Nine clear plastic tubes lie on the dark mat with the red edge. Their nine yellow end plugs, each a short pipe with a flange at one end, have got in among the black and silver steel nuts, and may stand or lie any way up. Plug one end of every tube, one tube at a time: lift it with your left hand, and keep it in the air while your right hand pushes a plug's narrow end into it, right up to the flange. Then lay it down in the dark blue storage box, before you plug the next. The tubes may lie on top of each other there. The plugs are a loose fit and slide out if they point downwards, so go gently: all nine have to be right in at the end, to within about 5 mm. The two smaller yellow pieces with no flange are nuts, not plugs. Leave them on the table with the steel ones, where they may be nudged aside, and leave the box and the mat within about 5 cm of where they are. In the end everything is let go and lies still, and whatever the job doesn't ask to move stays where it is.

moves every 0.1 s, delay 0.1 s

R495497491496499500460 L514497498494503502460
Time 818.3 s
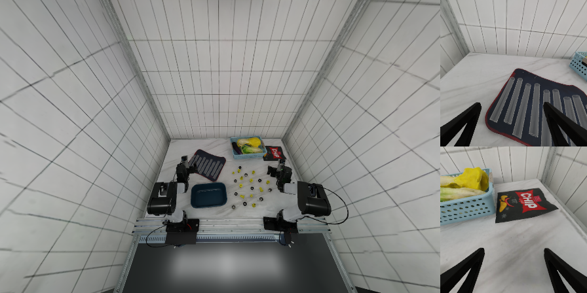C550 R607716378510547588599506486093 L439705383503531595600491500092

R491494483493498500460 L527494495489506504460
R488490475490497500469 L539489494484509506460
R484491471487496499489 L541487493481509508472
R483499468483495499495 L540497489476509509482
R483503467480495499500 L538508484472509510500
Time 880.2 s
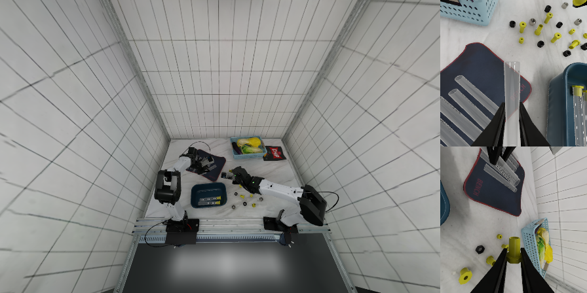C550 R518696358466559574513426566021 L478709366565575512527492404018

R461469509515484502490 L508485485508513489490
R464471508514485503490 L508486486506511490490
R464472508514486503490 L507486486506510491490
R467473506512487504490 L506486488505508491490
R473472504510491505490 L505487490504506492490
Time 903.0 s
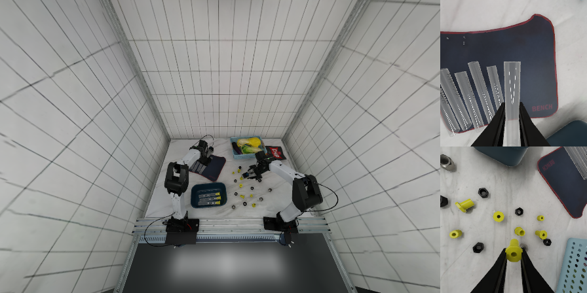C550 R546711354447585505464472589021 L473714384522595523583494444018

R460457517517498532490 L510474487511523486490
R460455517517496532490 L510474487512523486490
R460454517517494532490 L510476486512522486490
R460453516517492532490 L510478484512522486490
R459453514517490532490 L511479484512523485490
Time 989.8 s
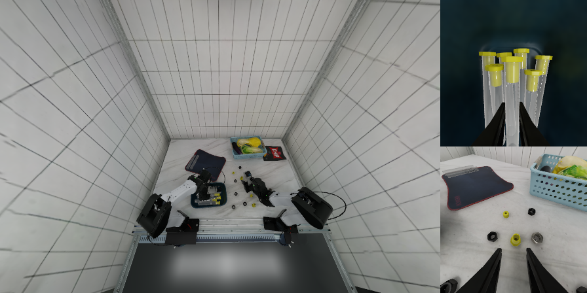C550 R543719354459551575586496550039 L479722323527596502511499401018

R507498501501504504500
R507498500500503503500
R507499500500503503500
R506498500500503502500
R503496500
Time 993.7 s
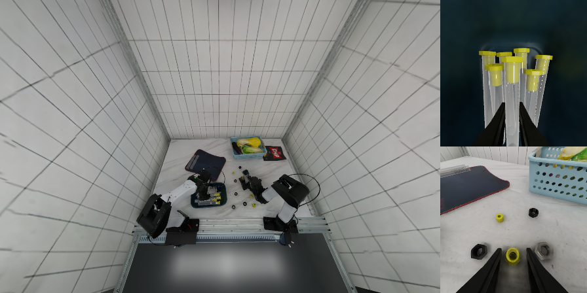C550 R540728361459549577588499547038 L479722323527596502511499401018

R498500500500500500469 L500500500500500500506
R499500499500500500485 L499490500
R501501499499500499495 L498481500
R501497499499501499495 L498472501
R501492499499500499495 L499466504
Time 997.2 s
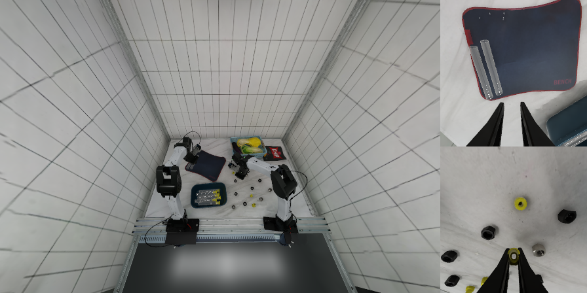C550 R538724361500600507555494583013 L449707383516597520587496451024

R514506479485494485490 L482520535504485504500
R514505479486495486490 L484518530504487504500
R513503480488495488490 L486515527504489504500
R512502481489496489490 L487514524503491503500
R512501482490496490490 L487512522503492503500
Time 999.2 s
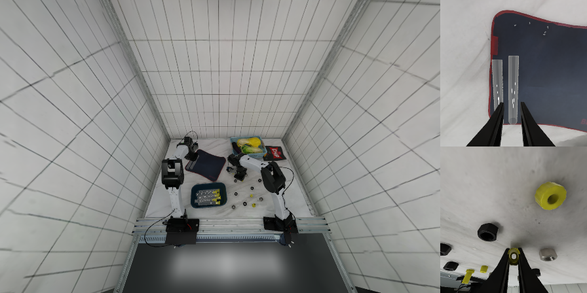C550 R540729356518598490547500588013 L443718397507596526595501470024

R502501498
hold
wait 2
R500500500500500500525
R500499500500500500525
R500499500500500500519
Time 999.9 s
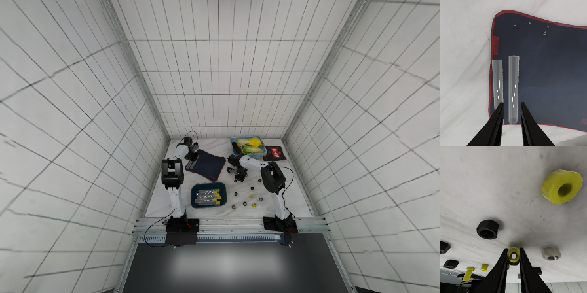C550 R541729355520597489547501588027 L443718397507596526595501470024

R499497501
R499492501503500505500
R499487501506500510500
R500482502509500517500
R497474506514500523500
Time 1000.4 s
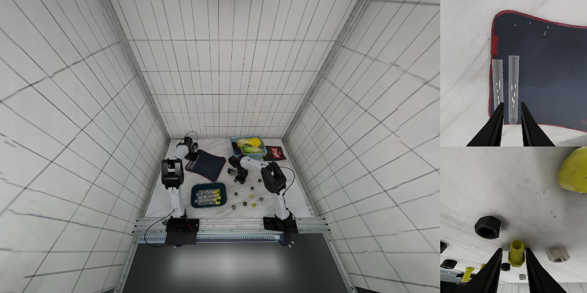C550 R543730353519597488546502589036 L443718397507596526595501470024

R495472511516501527500
R494473513517501528500
R493476513518500528500
R494479512518500528500
R494478512517499527500
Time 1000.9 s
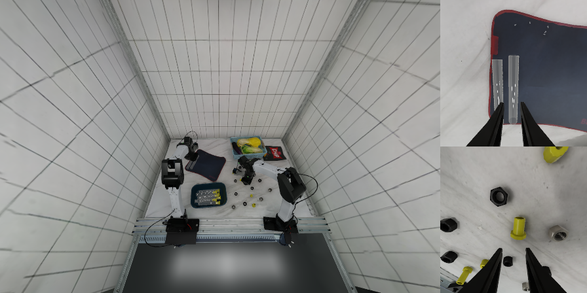C550 R547725349496600500547502588036 L443718397507596526595501470024

R493476514517499525500
R490477516514499519500
R488480515511499514500
R487483516509499511500
R490486513507499508500
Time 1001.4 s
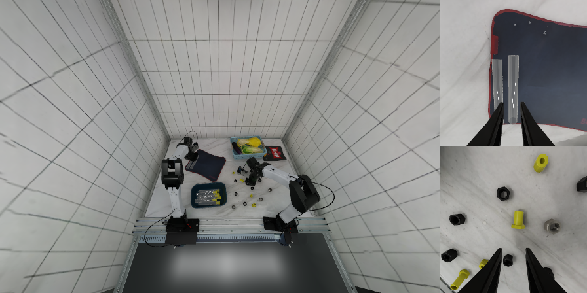C550 R549722349478597509547503588036 L443718397507596526595501470024

R492486512506500507500
R492486511506500507500
R494487510506500506500
R495490508504500504500
R497495504502500502500
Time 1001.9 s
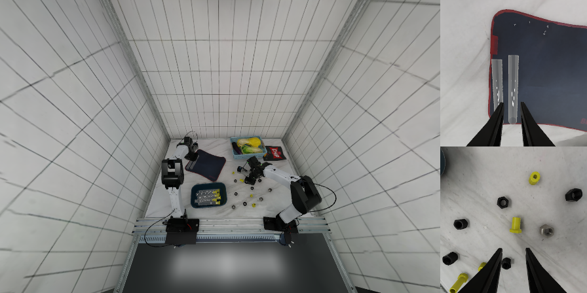C550 R547720351473595513546501589036 L443718397507596526595501470024

R499499502
hold
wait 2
R496509503500502500500 L501509502
R494516504 L502515504499501500500
R494517504500503500500 L502516504
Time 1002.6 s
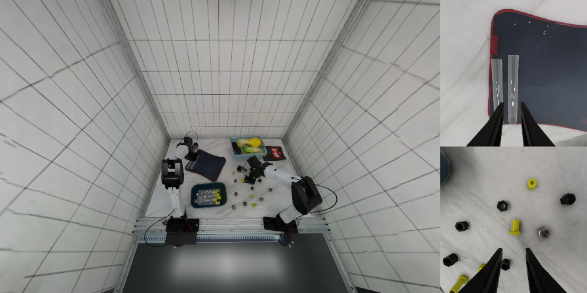C550 R546719352471594515546500589036 L443719397507596525595501470024

R496522502498504499500 L502518506
R497524499498504498500 L503518506
R497524497498504498500 L503516507500501500500
R497523496498504498500 L503516506
R498520497498504498500 L503514506
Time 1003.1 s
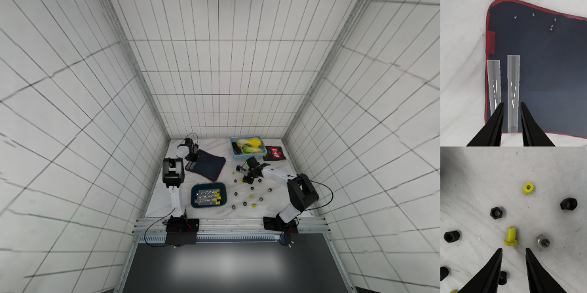C550 R544723355470594517549500587036 L443724397507597524595500470024

R499519498498503497500 L503512506500502500500
R500519497498503497500 L503511506
R500520496497503497500 L504512507
R500519495497503497500 L504510507
R501516494497503497500 L503507507
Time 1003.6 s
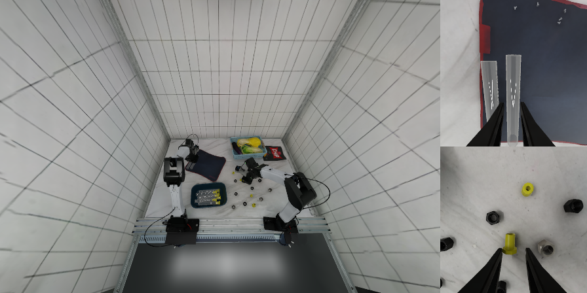C550 R543726356470594518550500586037 L443728398508597522595499469024

R502514493497502497500 L503504506
R502513493497502497500 L504503506
R503513493497502497500 L503503505
R503513492497501497500 L503503505
R503511493498501497500 L502503504
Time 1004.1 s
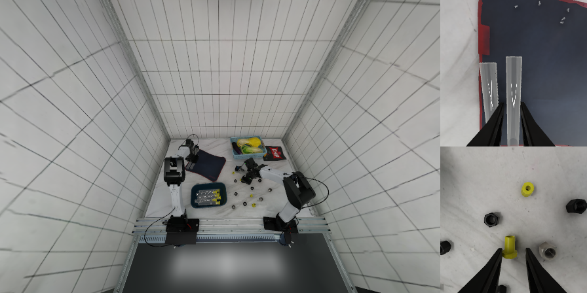C550 R543728356470594517551500586037 L443728398508597522595500469024

R502506496 L502501504
L501499503
L501498503
L501499503
L501499502
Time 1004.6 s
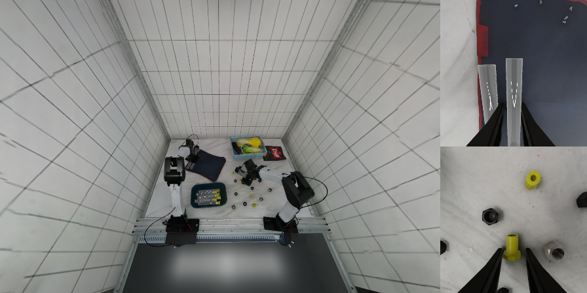C550 R543730354473595517552500585037 L443729399508597523595500469024

L501499501
hold
hold
R500501500499500500471 L501499500500500500483
R499501500500500500471 L501499500500500500483
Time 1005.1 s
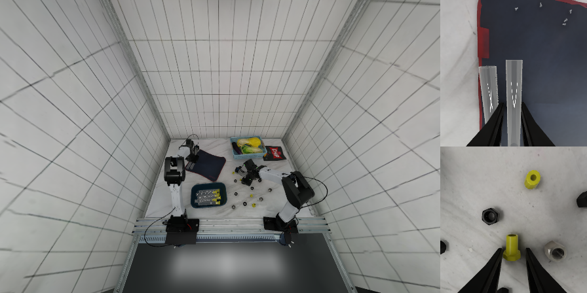C550 R543730354473595517552500585029 L443729399508597523595500468021

R500501499499500500486 L500499500499500500489
R500500499499500500488 L500499500499500500489
R498490500500500500488 L500490499499500500489
R497480500500500500488 L500482496
R493471502504497499490 L500471496
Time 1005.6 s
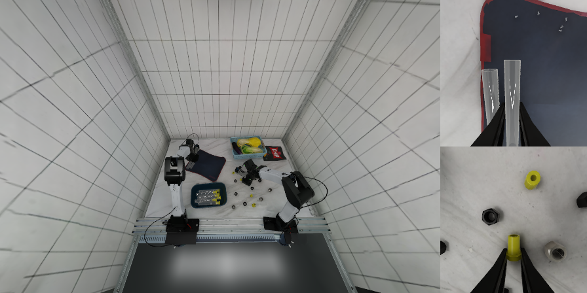C550 R543730354473595516552501585021 L443728400508597524595500468018

R490462506510495500490 L500461497
R487457508516492500490 L503457493502505498490
R486454509520490500490 L505457487503511495490
R484455512522489499490 L511460478505517493490
R483457513522488499490 L516462474507520491490
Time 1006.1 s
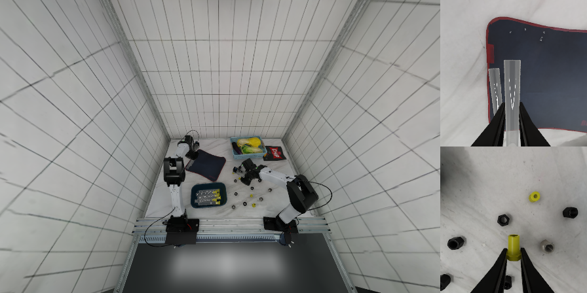C550 R539721353473594523545491589021 L445718400511597524593498463018

R482457516523488499490 L520470470508522490490
R480455518525488500490 L521476470509523489490
R478453519526488501490 L522480472510523488490
R476452519526488501490 L523481473511524488490
R475452519526488501490 L523481474512524488490
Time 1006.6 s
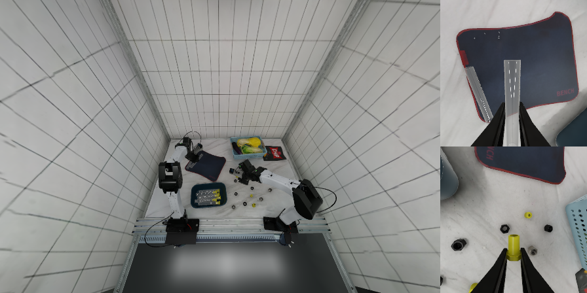C550 R533713355472588537530471591021 L453711389530593524579490439018

R474451519526488501490 L524482475513524487490
R474451519527488502490 L525483474513524487490
R473450519527489503490 L525484473513524487490
R472449519528489503490 L526485473513524487490
R471449518527489503490 L527485472513524486490
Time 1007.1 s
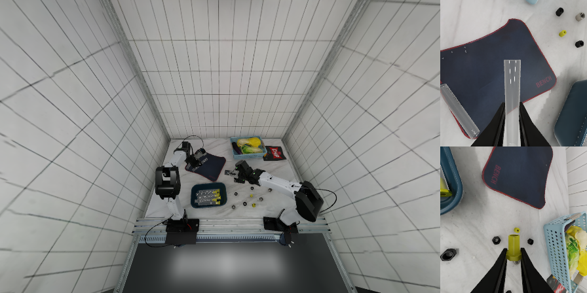C550 R524705357466579551514451586021 L462709378549585521557488418018

R470449518527488503490 L529486472512524486490
R469450518527488503490 L529486471512524486490
R467452518528488504490 L531487470512525486490
R466455517527489504490 L530487469512524486490
R474463515521492503490 L522487476509518489490
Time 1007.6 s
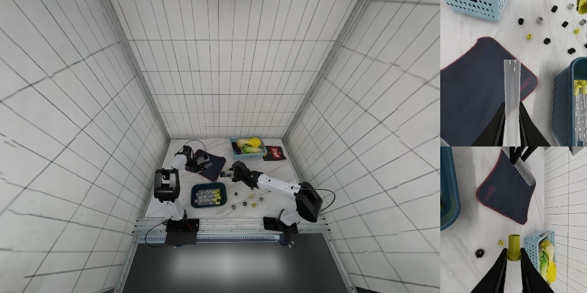C550 R514696360457565562500431572021 L471708369565575514530491405018

R477470514519494503490 L520488478508514490490
R478473513518494503490 L518488480507512491490
R477473512517494503490 L518489478505511492490
R480475510515495503490 L516489482505509493490
R484478509514496504490 L511490486503506494490
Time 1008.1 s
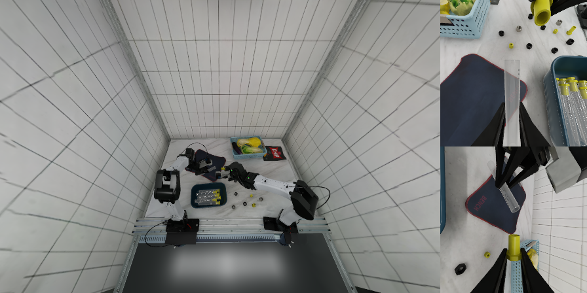C550 R506693362451556567493421561021 L478707363572569507513497401018

R486480509513497504490 L506490489502503495490
R487483508512497504490 L503491491502501496490
R488489506510498503490 L503491492501501496490
R490491505509498503490 L502492492501501496490
R491491504509498503490 L502491493501501497490
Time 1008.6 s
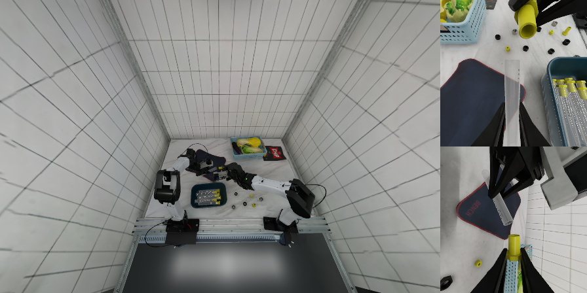C550 R501692363447549569491416553021 L480707362574567506510498400018

R494489504508499503490 L502493493
R495487504507499503490 L501495495
R496486504506500503490 L500499496
R498487504505500503490 L500501498
R498488504504500503490 L500502499
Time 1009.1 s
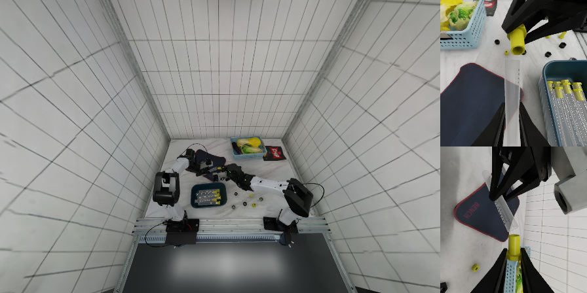C550 R500693363446547570490414550021 L480704361575565507509500400018

R498489503504500502490
R499490503504501502490
R499492503503501502490
R499494502
R500496500
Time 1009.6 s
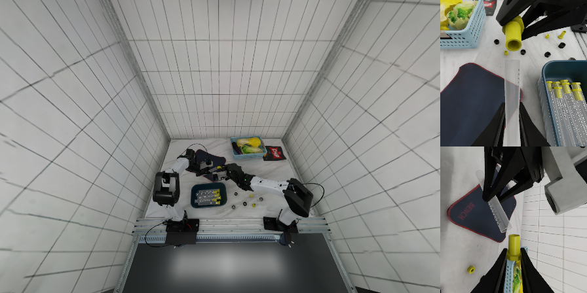C550 R499691364445543572492412547021 L480704360576565506509500400018

hold
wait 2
R498500499
R495502499500502500490
R494502499
R495502501
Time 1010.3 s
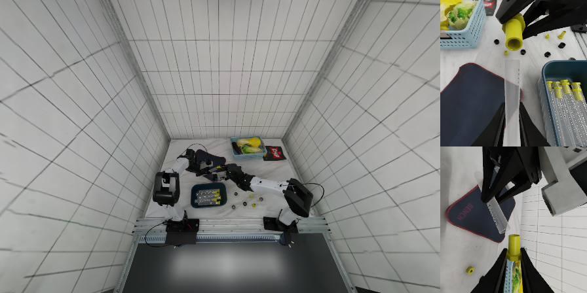C550 R499690364445543572492412546021 L480704360576565506509500400018

R497502503
R498499504
R498498504
R497499504
R497498503
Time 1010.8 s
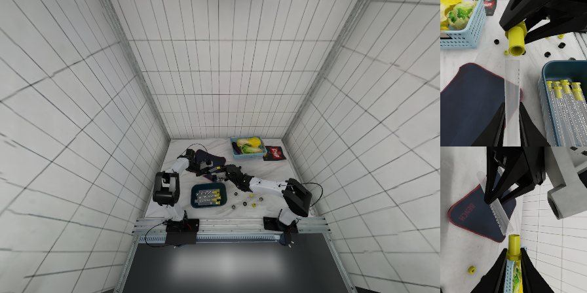C550 R498691363446543573491412546021 L480704360576565506509500400018

R498497503
R499496502
R500497501
hold
hold
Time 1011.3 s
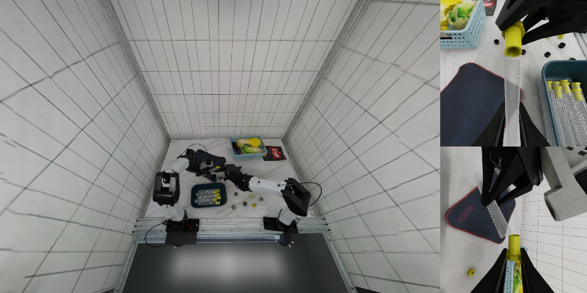C550 R498691364446543573493412546021 L480704360576565506509499400018

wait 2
R500504501500501499490
R500509501499501498490
R499512501
R499514501498500497490
R499513500499500497490
R499512500499500497490
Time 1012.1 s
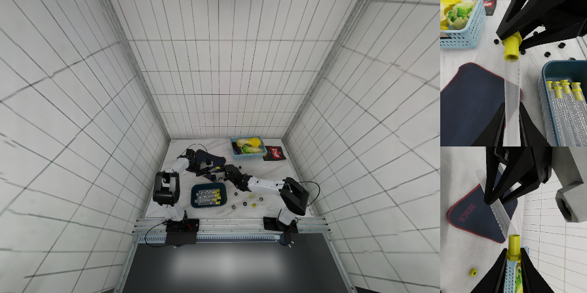C550 R498694364448545573491412547021 L480704360575565506509499400018

R499510498501499496490
R499510497502499493490
R498508497506498490490 L500498499
R497507497508498486490 L501498499
R496506497510497484490 L501498499
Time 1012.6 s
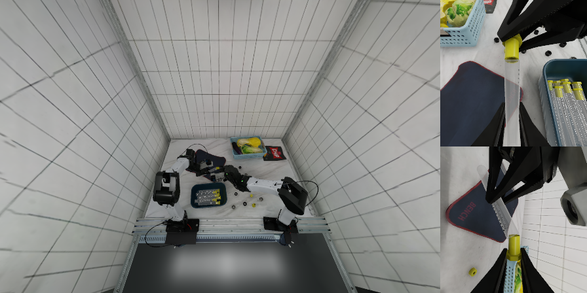C550 R497695365450544574488411545021 L480705360575566506509499400018

R496506497511496482490 L501497499
R496505497512496481490 L501497499
R495504497513495480490 L501497499
R494504497513494480490 L501497499
R494504498513494480490 L502497499
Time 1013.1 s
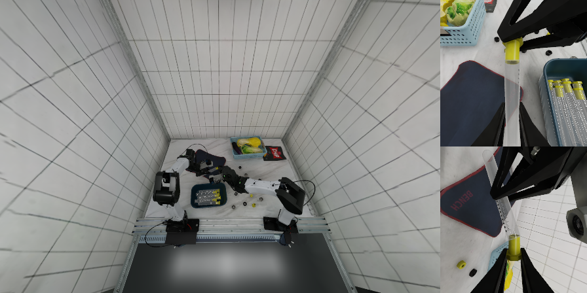C550 R497694365456542580472409532021 L480705361574567507510499400018

R493504498513493480490 L502497499
R492505498513493479490 L502497499
R490505498512493480490 L502497499
R489505498511493481490 L502497499
R490505498509494484490 L502498499
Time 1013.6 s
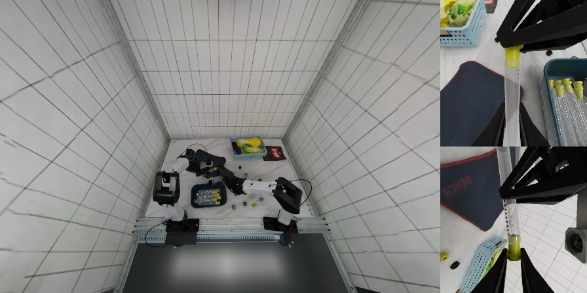C550 R495693365460537584453413516021 L480705361575566507510500400018

R491504498507494486490 L501498499
R494504498505496490490
R497503499503497493490
R499503499502498495490
R499503499502499496490
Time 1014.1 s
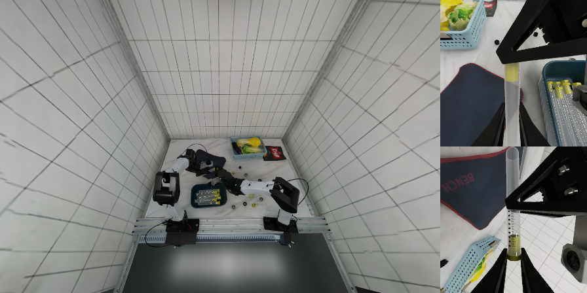C550 R492694364459536584443418508021 L480704361576565506509500400018

R499503499501499496490
R499503499501499497490
R499503499
R499503499
R499503499
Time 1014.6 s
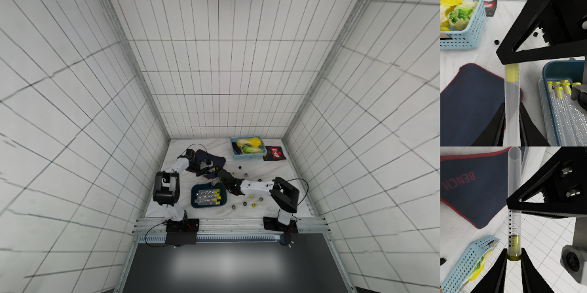C550 R492694364459536584441419506021 L480704361576565506509499400018

R499503499
R499503499
R500502499
hold
hold
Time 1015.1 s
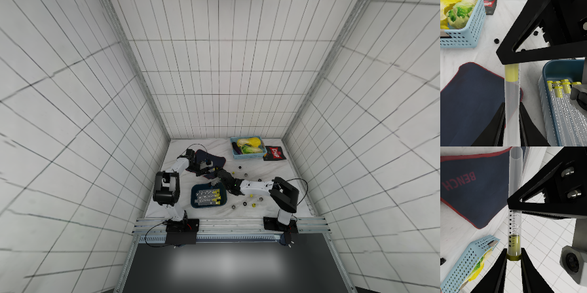C550 R492694364459536584441420506021 L480705360575565506509499400018

R500501499500500499534
R500501499500500499534
R502499495500500499524
R505495490 L500501502
R510491481 L500501502
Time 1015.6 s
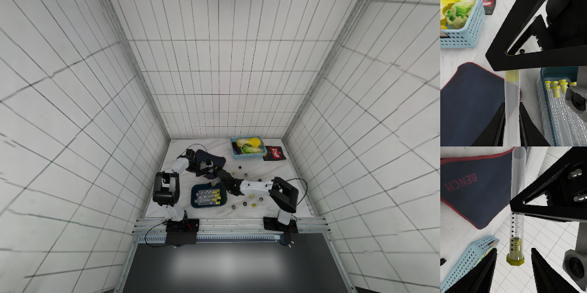C550 R491695364459537584440420506053 L480704360575566506509498400018

R516487474 L500501503
R530485478494502504484 L498494501
R540484486489504508484 L497486498
R547490489482505511491 L495478491500500502490
R549498488477505512500 L493472485500500505490
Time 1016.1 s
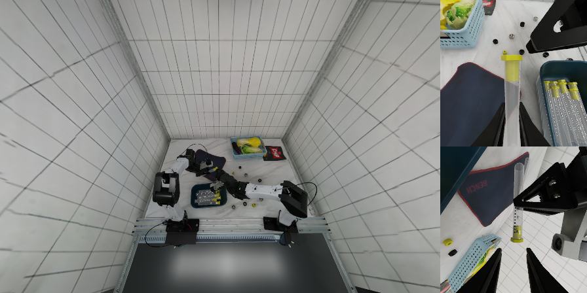C550 R497691356457540581442419509039 L480703359575566505509498400018

R548507484474504511500 L492474477499499508490
R545512479472503511500 L491481471498499512490
R544516474471503511500 L490491467496499514490
R543517472471503512500 L491498464495498515490
R542518469471503512500 L490505462493497515490
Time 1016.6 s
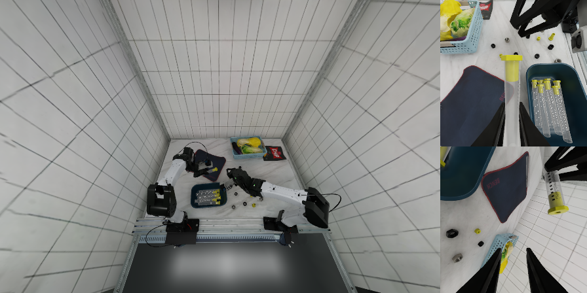C550 R514689352455554571455417534039 L479691351570571508507504400018

R540518468470503512500 L489510460493497516490
R538519467470502512500 L489515461493497516490
R537519465470502512500 L489517462493496516490
R536521463470502512500 L489521464493496516490
R535521461470502512500 L488523466494495516490
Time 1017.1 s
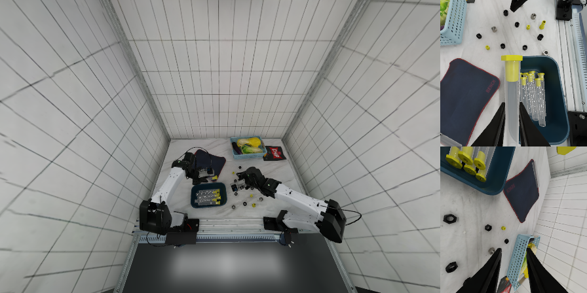C550 R529692344449566555469426560039 L478691336559581506506503400018

R533522460469501513500 L488527469495495516490
R532522459469501513500 L488529471495495516490
R529523457469500513500 L489532475496495516490
R527522455469500514500 L489534480496495516490
R525523453469500514500 L490537486498494516490
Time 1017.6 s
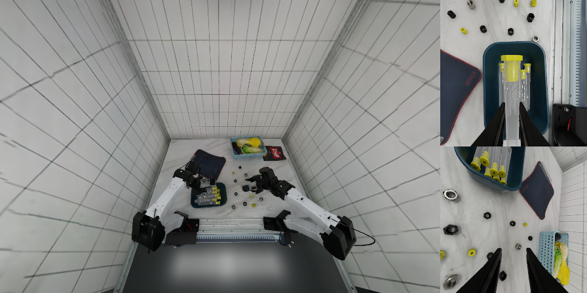C550 R543697335441572537483444581038 L477699323546589502506499400018

R524522452469499515500 L491538491499494516490
R521523452469498515500 L491539497500494515490
R520523451470497515500 L492539502501494513490
R515523451472496515500 L493532506502494510490
R511521453474496515500 L494526507502495507490
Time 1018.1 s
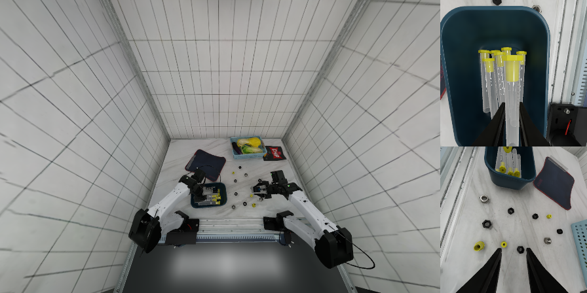C550 R555705325433572518495472596038 L475712317532595499507497400018

R506516458478496514500 L495518508502496505490
R502512464483497512500 L495514507502497504490
R499509469487497511500 L495513505501497504490
R498507473489498510500 L495512503500498504490
R498506476490499509500 L494512502500498504490
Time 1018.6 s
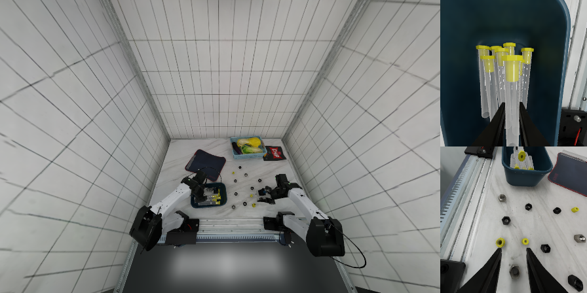C550 R559713317426567503496490599038 L475716318530595502509499400018

R498505478490500508500 L494511502499498504490
R498504478491500507500 L494511501499498504490
R498504479490500507500 L494511501499498504490
R497502481491500506500 L494512501500498504490
R496499482492501506500 L494514501499498504490
